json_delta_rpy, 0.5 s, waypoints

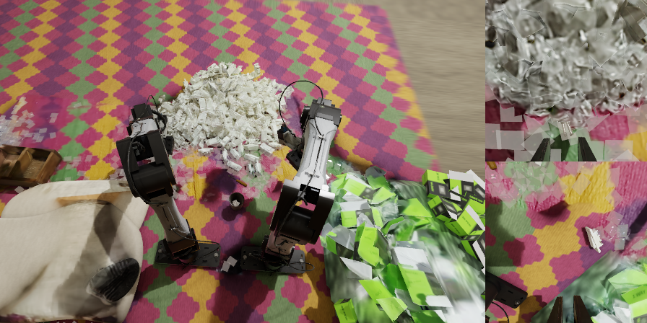R 240 -197 173, -1 0 -100, 65 -76 -1, 11. L 353 279 32, 28 1 -96, 3 -100 0, 25. Camera -179 -30 907, 51 1 -86, 7 -100 2

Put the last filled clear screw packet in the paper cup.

{"right": {"position": {"x": 0.1, "y": 0.0, "z": 0.0}, "rotation": {"roll": 0.0, "pitch": -0.1, "yaw": 0.0}}, "left": {"position": {"x": -1.8, "y": -0.5, "z": -11.3}, "rotation": {"roll": -0.7, "pitch": 1.4, "yaw": 0.0}}}
